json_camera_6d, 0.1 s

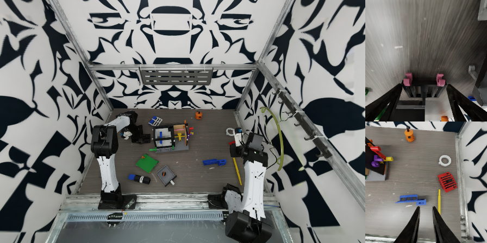R 290 148 764, -6 2 100, 100 -7 6, 24. L -314 126 1017, 18 59 79, -13 -78 61, 90. Camera 891, 1 -63 -77
{"right": {"position": [0.290, 0.148, 0.764], "rotation": [-0.068, -0.998, 0.016, 0.996, -0.066, 0.060], "gripper": 0.024}, "left": {"position": [-0.314, 0.126, 1.017], "rotation": [-0.974, 0.217, 0.061, -0.135, -0.778, 0.613], "gripper": 0.090}}

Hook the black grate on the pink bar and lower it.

{"right": {"position": [0.290, 0.148, 0.764], "rotation": [-0.068, -0.998, 0.016, 0.996, -0.066, 0.060], "gripper": 0.024}, "left": {"position": [-0.313, 0.128, 1.018], "rotation": [-0.973, 0.223, 0.066, -0.135, -0.775, 0.617], "gripper": 0.090}}
